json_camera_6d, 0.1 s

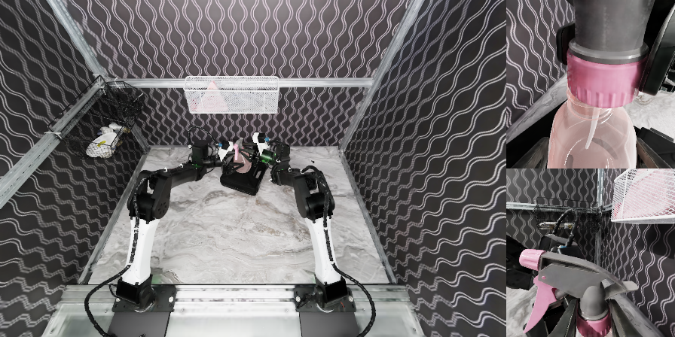R -51 -91 824, -94 -34 3, 29 -76 59, 30. L -66 -45 890, 94 -11 31, 29 76 -59, 78. Camera 799, 0 -63 -78
{"right": {"position": [-0.051, -0.091, 0.824], "rotation": [0.176, -0.560, -0.810, 0.294, -0.755, 0.586], "gripper": 0.030}, "left": {"position": [-0.066, -0.045, 0.890], "rotation": [0.166, -0.646, -0.745, 0.285, 0.755, -0.590], "gripper": 0.078}}

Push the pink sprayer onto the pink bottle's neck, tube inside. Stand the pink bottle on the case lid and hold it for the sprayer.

{"right": {"position": [-0.050, -0.076, 0.851], "rotation": [0.154, -0.630, -0.762, 0.303, -0.703, 0.643], "gripper": 0.012}, "left": {"position": [-0.067, -0.020, 0.907], "rotation": [0.197, -0.715, -0.671, 0.291, 0.696, -0.656], "gripper": 0.055}}
